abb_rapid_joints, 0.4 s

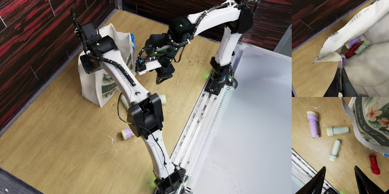R joints 49 89 82 -63 4 -3, 233 -47 184, 27 21 -94, 77 -63 8, 66. L joints -29 120 132 -68 0 7, 452 65 252, 48 -25 -84, -55 -83 -7, 3. Camera -17 518 969, 25 -48 -84, -89 -46 0
T_ROB_R: MoveAbsJ [48.7,89.1,82.3,-63.2,3.8,-3.0], vmax, fine, tool0;
T_ROB_R: g_MoveTo 66.0;
T_ROB_L: MoveAbsJ [-28.7,119.7,131.9,-68.3,0.2,6.6], vmax, fine, tool0;
T_ROB_L: g_MoveTo 2.7;

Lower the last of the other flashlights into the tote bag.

T_ROB_R: MoveAbsJ [51.4,93.6,75.4,-57.6,5.1,12.5], vmax, fine, tool0;
T_ROB_L: MoveAbsJ [-28.8,120.2,131.9,-70.1,0.4,5.8], vmax, fine, tool0;
T_ROB_L: g_MoveTo 0.0;
